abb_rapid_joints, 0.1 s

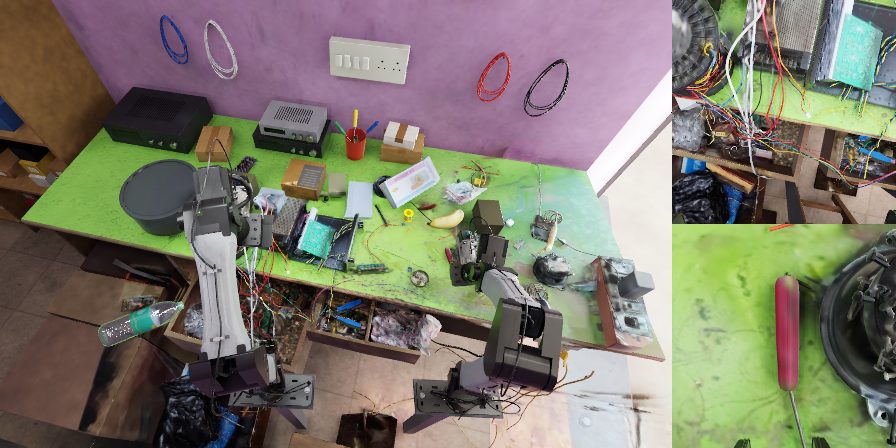R joints -12 85 41 -17 -11 -18, 331 -270 49, 52 7 -85, 15 -99 0, 30. L joints 14 78 99 -85 7 11, 274 278 302, 45 -1 -89, 2 -100 2, 92. Camera -157 48 983, 56 4 -82, 4 -100 -2
T_ROB_R: MoveAbsJ [-12.2,84.6,40.8,-16.6,-10.6,-18.0], vmax, fine, tool0;
T_ROB_R: g_MoveTo 29.5;
T_ROB_L: MoveAbsJ [13.9,77.8,98.5,-85.0,6.8,11.4], vmax, fine, tool0;
T_ROB_L: g_MoveTo 92.2;

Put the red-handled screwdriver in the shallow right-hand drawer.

T_ROB_R: MoveAbsJ [-12.5,84.7,42.4,-16.4,-11.5,-17.9], vmax, fine, tool0;
T_ROB_R: g_MoveTo 28.6;
